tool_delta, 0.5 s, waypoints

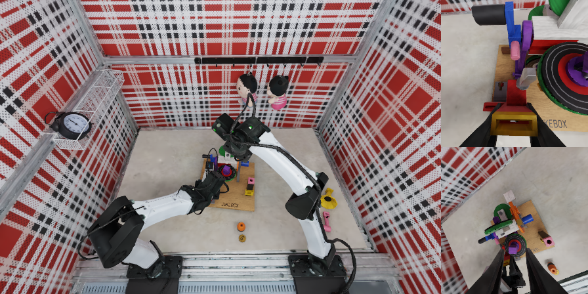R 70 604 482, 7 86 50, 83 23 -51, 36. L -50 771 428, 7 71 71, 99 1 -11, 42. Camera 880, 0 77 64, 100 0 0

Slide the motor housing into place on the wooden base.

R500500500500500500501 L497502504499500500458
